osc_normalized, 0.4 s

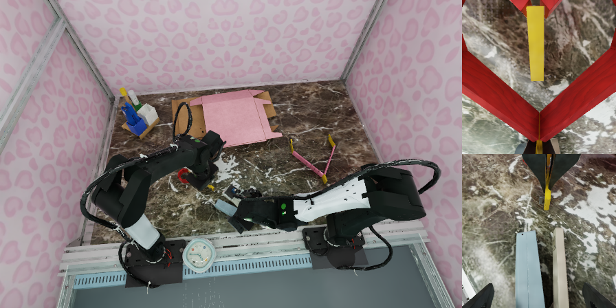R 115 20 54, 46 53 -71, 77 -64 1, 91. L 220 123 44, 0 -3 -100, 71 -71 2, 3. Camera -164 39 869, 52 -2 -85, -8 -100 -3

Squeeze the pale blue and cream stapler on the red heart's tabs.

[0.015, 0.018, -0.049, 0.005, 0.001, 0.000, -1.00, -0.036, -0.041, -0.055, -0.002, -0.003, 0.002, 1.00]
